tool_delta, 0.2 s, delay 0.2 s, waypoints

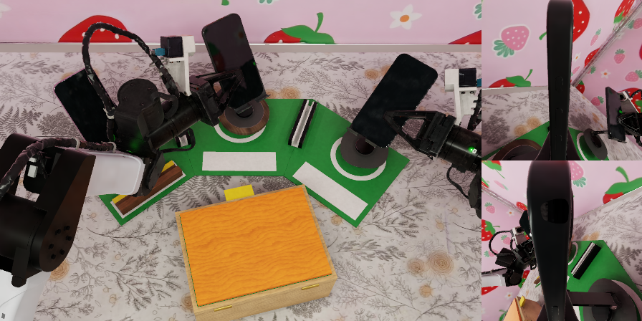R 245 642 479, -83 7 56, 37 82 43, 8. L -14 626 553, 78 -5 63, 50 -55 -66, 8. Camera 759, 0 85 53, 100 0 0

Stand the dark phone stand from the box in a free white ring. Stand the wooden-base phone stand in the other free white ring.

R490513500500498504492 L482484500503497498492
